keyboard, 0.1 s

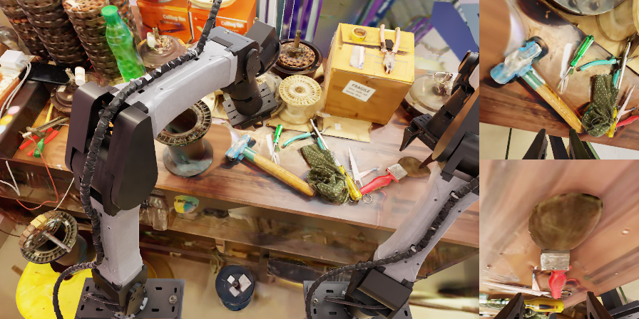R 425 615 417, -21 97 -13, 51 0 -86, 57. L 43 539 450, 25 95 17, 91 -29 30, 22. Camera 686, 0 84 55, 100 -1 0

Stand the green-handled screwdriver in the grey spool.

L> d7 f10 i2 e3 j2
